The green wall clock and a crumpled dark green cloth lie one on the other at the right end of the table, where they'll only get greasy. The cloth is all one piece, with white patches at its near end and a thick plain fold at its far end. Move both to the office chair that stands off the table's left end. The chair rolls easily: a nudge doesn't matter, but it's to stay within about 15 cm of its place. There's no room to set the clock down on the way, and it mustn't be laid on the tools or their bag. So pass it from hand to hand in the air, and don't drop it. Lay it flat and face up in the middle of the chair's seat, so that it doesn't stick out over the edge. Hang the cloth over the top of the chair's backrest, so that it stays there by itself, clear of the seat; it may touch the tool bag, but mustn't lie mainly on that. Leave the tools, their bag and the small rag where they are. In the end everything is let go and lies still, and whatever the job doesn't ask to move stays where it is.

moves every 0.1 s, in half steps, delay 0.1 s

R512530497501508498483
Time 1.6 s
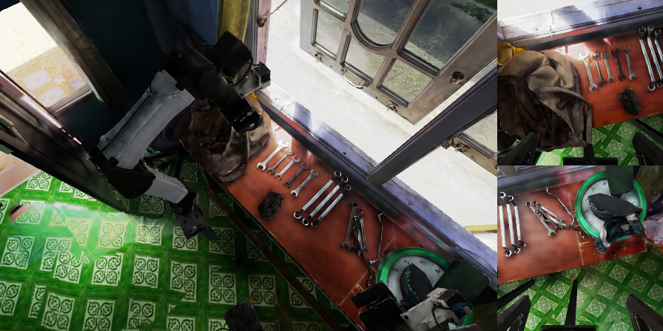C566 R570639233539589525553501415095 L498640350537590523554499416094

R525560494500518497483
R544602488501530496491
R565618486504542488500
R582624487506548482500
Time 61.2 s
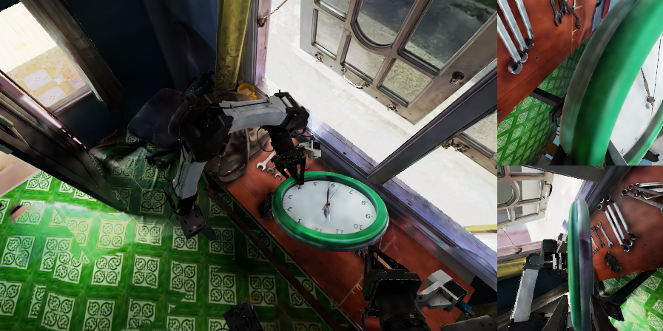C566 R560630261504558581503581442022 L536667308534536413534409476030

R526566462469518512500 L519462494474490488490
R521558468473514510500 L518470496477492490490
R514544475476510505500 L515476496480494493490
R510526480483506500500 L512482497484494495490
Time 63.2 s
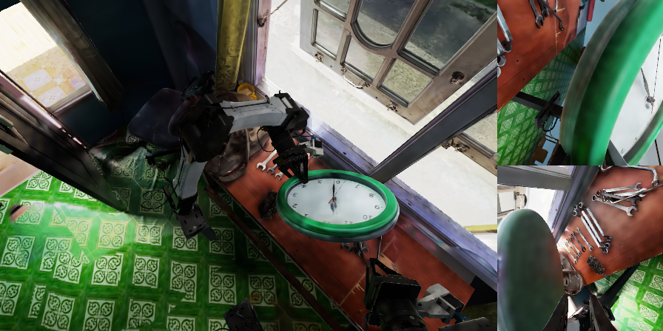C566 R564639256507570572494572431022 L538664308539526412531406486030

L485488516500490500490
L462490534505480504490
L428492559514468508490
L401488578526460509490
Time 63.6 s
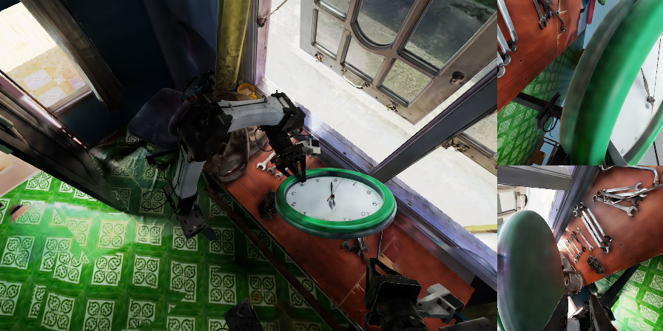C566 R564639256507569572494572431022 L536665310543526413533406488030

L390490587536460509490
L388502586539460514490
L386518582539462522490
L381530578537464528490
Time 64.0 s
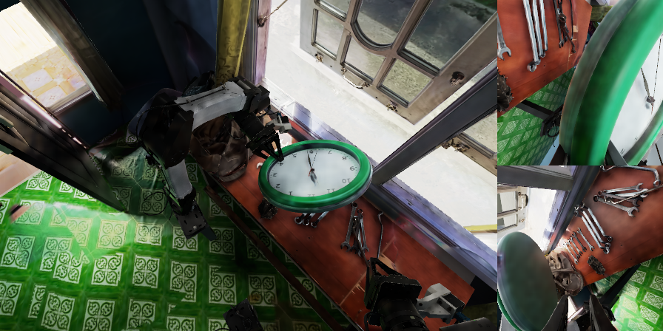C566 R564638256507569572494572431022 L522661324560535428536408486030

L377530578536464529490
L374528575534464528490
L371526566531464528490
L368526556526464529490
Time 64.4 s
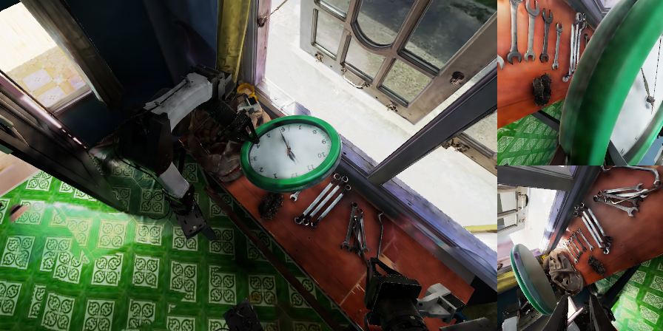C566 R564638256507569572495572431022 L503663341573552455549415481030

L366526542520462530490
L363526532513460530490
L357528520504458531490
L357528510498456529490
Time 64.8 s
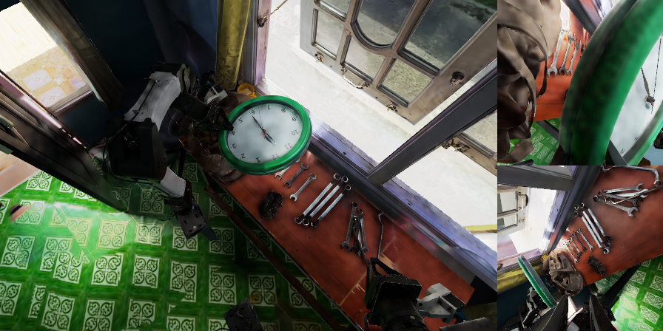C566 R564638256507569572495572431022 L482664353576562482561422485030

L354528501491454528490
L358528493488452529490
L360524493485454526490
L365520494485454524490
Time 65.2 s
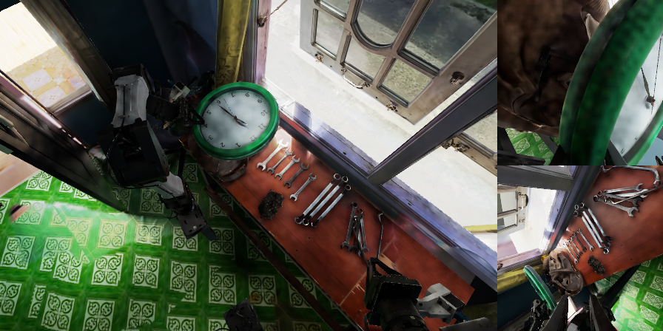C566 R564638256507569572495572431022 L459666359572569507569428503030

L369510504484454521490
L372504517482452517490
L377498530480452513490
L380496540477450510490
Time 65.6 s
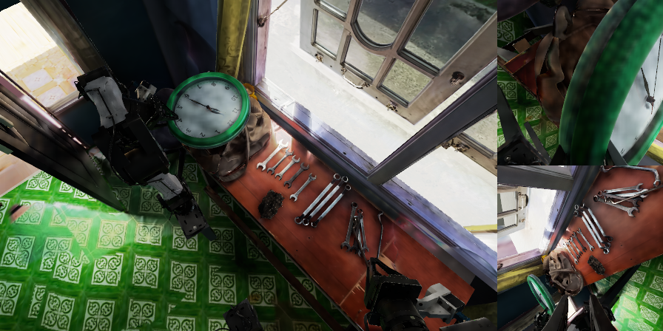C566 R564638256507569572495572431022 L438666364562574525571433521030

L382488554478448509490
L383484562480444507490
L384488568481442506490
L384492571481440506490
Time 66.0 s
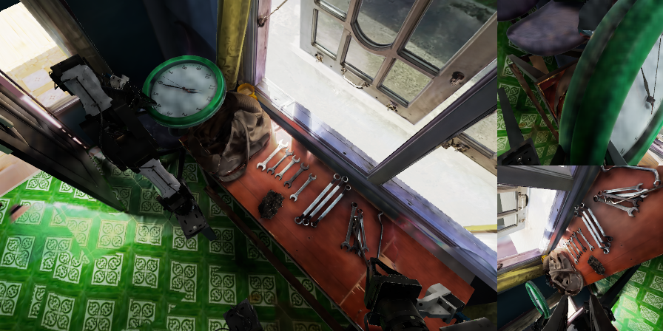C566 R564638256507569572495572431022 L421662375554576537565435539030

L384508575482440504490
L383520580482440507490
L382538584486442509490
L378548589489442512490
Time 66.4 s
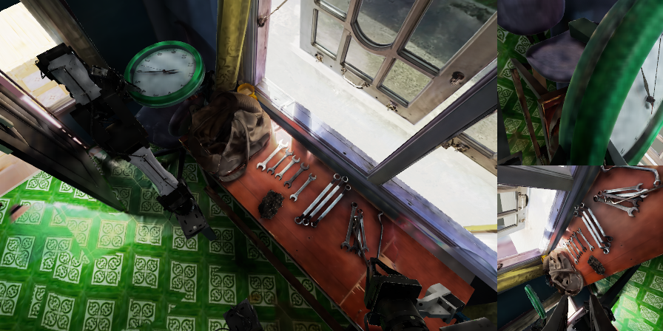C566 R564638256507569572494572431022 L407662387546577543552437558030

L376558595492444514490
L375560604494444518490
L370560610498444523490
L366556615501444526490
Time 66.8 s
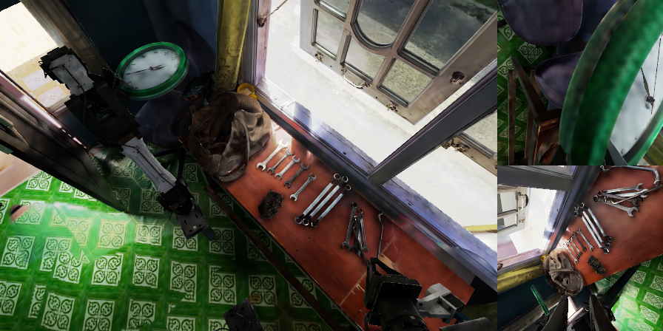C566 R564638256507569572494572431022 L394674398540580546534441573030

L372554614504448528490
L373552612507450530490
L382558604509456532490
L387562598510462533490
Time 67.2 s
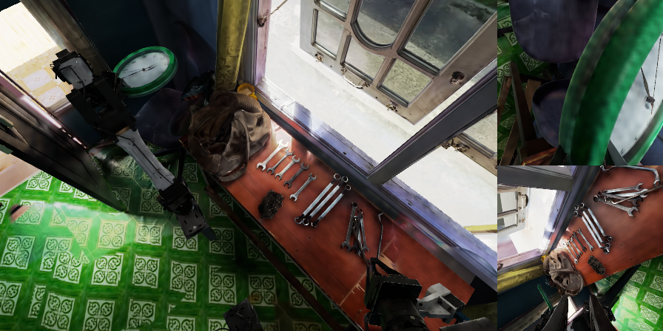C566 R564638256507569572494572431022 L384688410532582547518446582030

L400572587512470534490
L409578582515478536490
L419586574517484538490
L427594570518490539490
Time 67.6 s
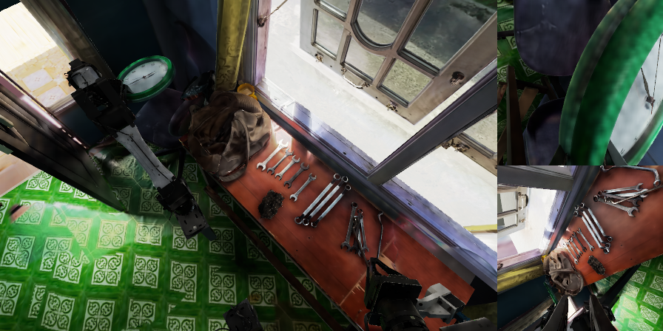C566 R564638256507569572494572431022 L379706418529584546510449586030

L434606565517492538490
L436614565517494538490
L438614563518496536490
L436610565520496537490
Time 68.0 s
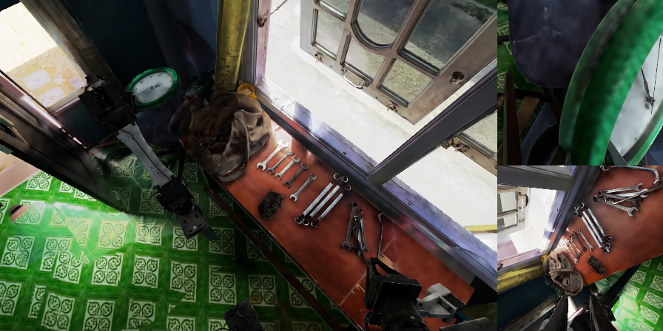C566 R564638256507569572494572431022 L379725421529584546511449585030

L438604563520496537490
L436596565523496540490
L438580566524496541490
L440568567526496542490
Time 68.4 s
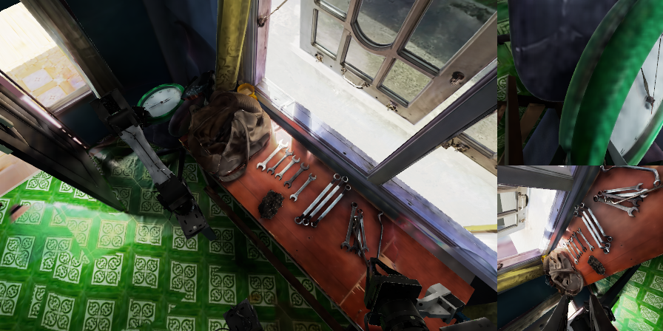C566 R564638256507569572494572431022 L382750421532584543511452587030

L440554563526494542490
L443546560526494542490
L442536554524492541490
L443530550523490540490
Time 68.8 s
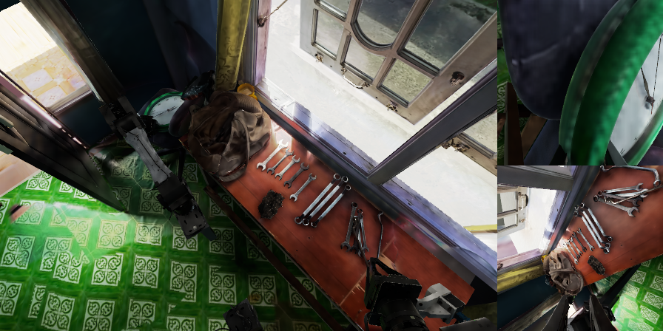C566 R564638256507569572494572431022 L385768421532584544514450585030

L444522545520490537490
L444518541518488536490
L444510538516488535490
L444504538515486534490
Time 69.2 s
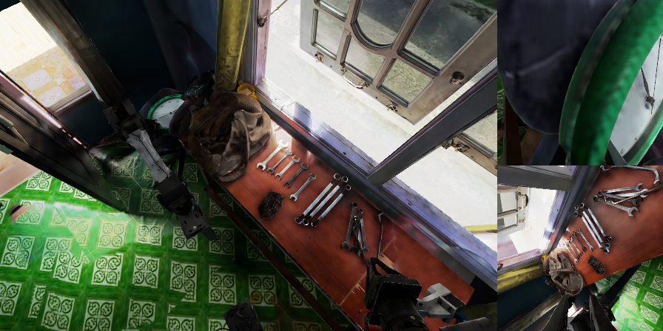C566 R564638256507569572494572431022 L386774421530583546516448584030

L441496538515486534490
L439488542515486534490
L437484540515488534490
L437484540515488534490
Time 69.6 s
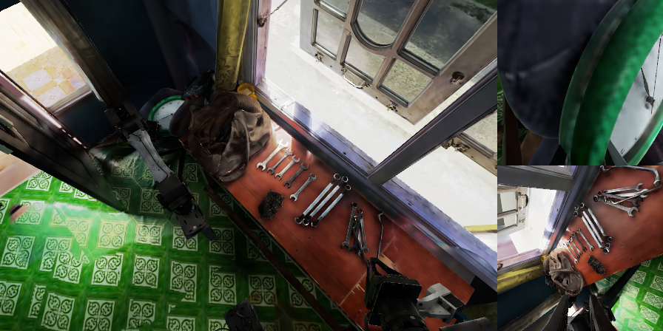C566 R564638256507569572494572431022 L387777421530583546516448584030

L437484540513488532490
L438484539513488532490
L441484538514488531490
L445484536514490528490
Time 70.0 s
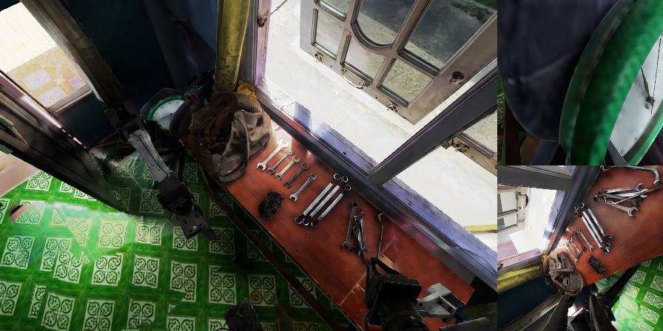C566 R564638256507569572494572431022 L386777421528584547516448584030

L451480536514492525490
L456478535514496521490
L466478532515498516490
L474478528513500512490
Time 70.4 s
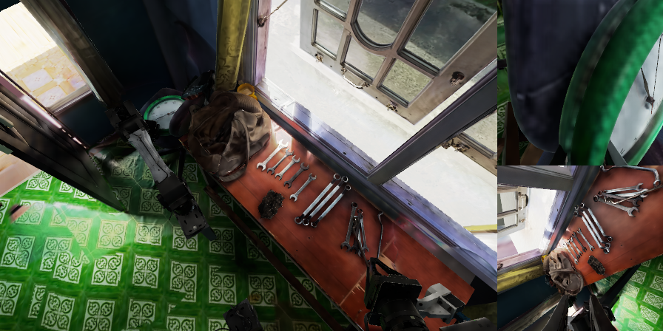C566 R564638256507569572494572431022 L383778422520585548517449584030

L480480523511500508490
L487482518508500506490
L490486513505500504490
L494488508
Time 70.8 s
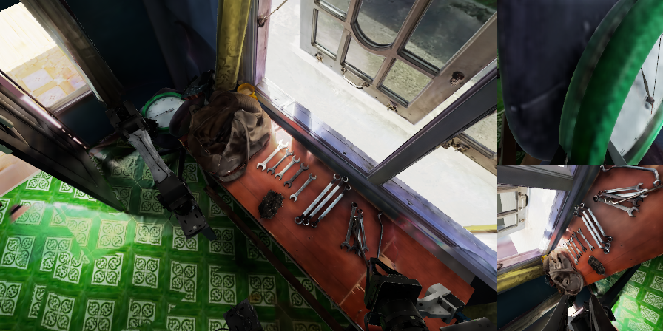C566 R564638256507569572494572431022 L380777425516584552519446582030

L495490506
L495490506
L497498508499498502490
L497508510498494503490
L502524514495490504490
L504538518492486504490
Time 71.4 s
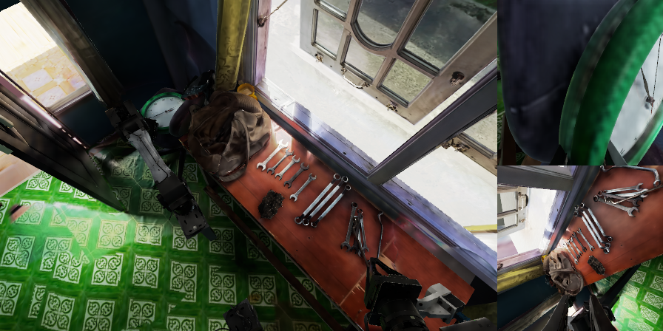C566 R564638256507569572494572431022 L380777425515584552519446582030

L508554513493488502490
L512576501493490500490
L515592474487492498490
L517598458481492496490
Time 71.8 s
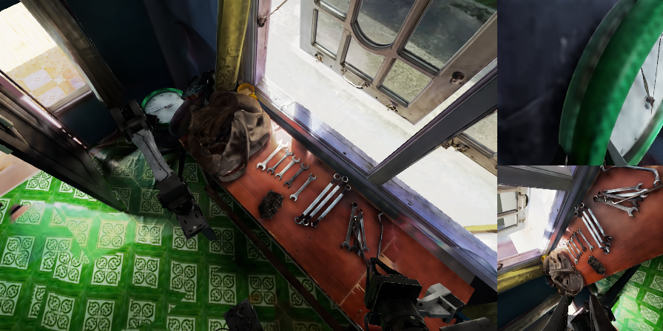C566 R564638256507569572494572431022 L379776431510584554518445582030

L517592448478492496490
L513582450477492498490
L510572450478490499490
L513580442477490498490
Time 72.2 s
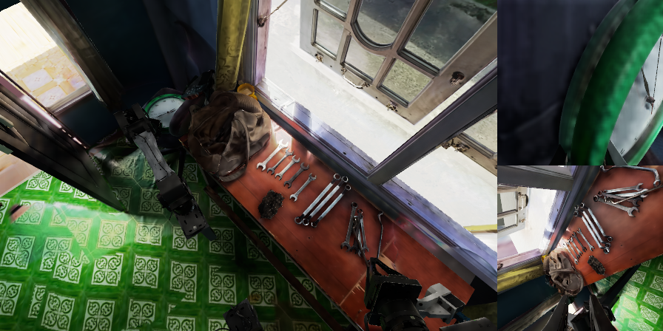C566 R564638256507569572494572431022 L381784429510586550517449584030

L514582438474490498490
L515584436474490498490
L516584435472490497490
L516584435474490495490
